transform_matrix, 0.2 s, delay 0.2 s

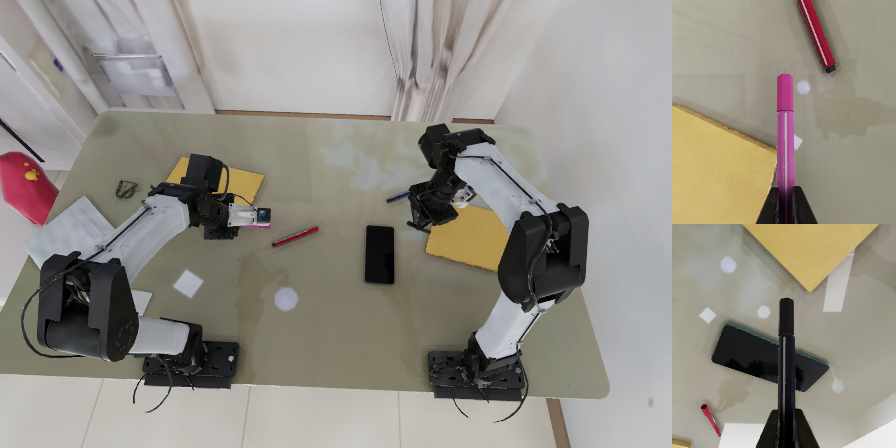R 295 -185 133, -10 17 -98, -89 -45 2, 10. L 298 245 98, 34 -18 -92, -94 -3 -34, 10. Camera -127 -1 869, 49 1 -87, 4 -100 1
right matrix: 0.438 -0.893 -0.103 0.295 -0.877 -0.450 0.168 -0.185 -0.196 0.017 -0.980 0.133; gripper: 0.010
left matrix: -0.034 -0.941 0.337 0.298 -0.983 -0.029 -0.180 0.245 0.179 -0.337 -0.924 0.098; gripper: 0.010

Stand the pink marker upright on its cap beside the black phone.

right matrix: 0.346 -0.920 -0.184 0.330 -0.775 -0.391 0.497 -0.123 -0.529 -0.029 -0.848 0.145; gripper: 0.000
left matrix: -0.235 -0.870 0.434 0.291 -0.967 0.254 -0.016 0.186 -0.096 -0.423 -0.901 0.115; gripper: 0.000
